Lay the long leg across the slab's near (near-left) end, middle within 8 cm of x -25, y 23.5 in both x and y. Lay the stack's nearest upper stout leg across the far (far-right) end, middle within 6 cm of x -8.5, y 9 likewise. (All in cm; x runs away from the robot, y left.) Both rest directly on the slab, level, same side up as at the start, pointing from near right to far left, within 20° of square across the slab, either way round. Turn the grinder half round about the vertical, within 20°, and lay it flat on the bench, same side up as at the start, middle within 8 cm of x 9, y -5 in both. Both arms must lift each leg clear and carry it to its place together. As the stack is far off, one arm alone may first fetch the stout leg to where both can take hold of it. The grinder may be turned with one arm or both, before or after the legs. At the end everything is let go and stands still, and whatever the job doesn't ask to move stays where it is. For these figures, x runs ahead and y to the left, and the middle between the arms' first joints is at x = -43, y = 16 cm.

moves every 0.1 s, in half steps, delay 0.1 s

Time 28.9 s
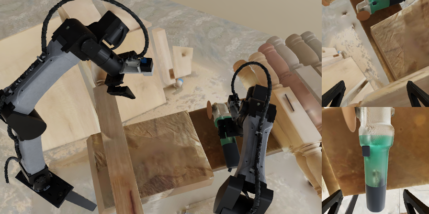C560 R568701338497598518599501510092 L484654359552585500481511402093

L499504503
L498504501
hold
R507520512
R514540525499502498500
R514564531
R512576532
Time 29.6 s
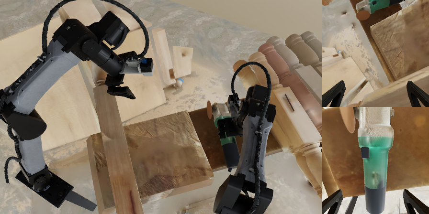C560 R569705340497598518599501510092 L484655359552585499481511402093

R509558524
R505550519
R502546516
R501550515
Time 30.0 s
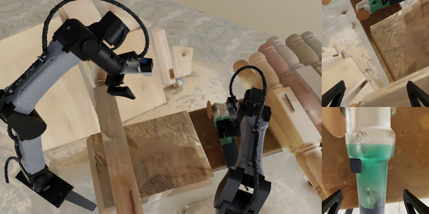C560 R570712342498598519599500510092 L484655359552585499481511402093

R500548511
R502538510
R501534508
R501532508
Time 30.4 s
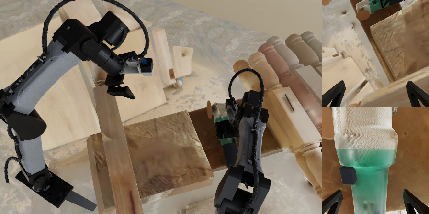C560 R571716343498598519600500510092 L484655359552586499481511402093

R498534505
R497538503
R495540504
R496536506
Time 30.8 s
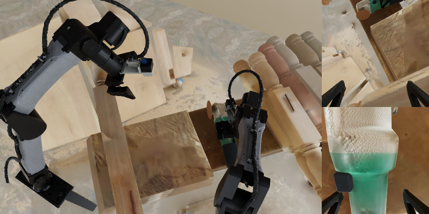C560 R571718344498598519600500509092 L484655359552586500481511402093

R495530504
R495524504
R494520502
R494518502
